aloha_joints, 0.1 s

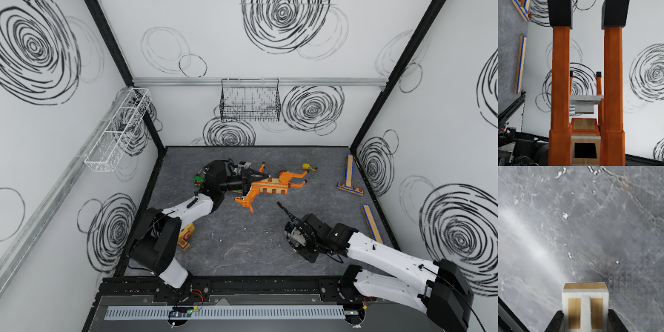R joints 47 60 34 -47 -3 -5, 134 -148 57, 15 25 -96, 80 -60 -3, 30. L joints -25 92 52 36 58 -101, 319 -1 265, 12 -99 -2, 24 1 97, 32. Camera -126 65 886, 64 -1 -77, 0 -100 1
[-0.439, 1.605, 0.916, 0.632, 1.010, -1.771, 0.34, 0.813, 1.050, 0.589, -0.818, -0.060, -0.090, 0.33]

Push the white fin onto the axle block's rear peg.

[-0.439, 1.605, 0.916, 0.632, 1.010, -1.771, 0.19, 0.735, 0.963, 0.643, -0.786, -0.198, 0.200, 0.20]
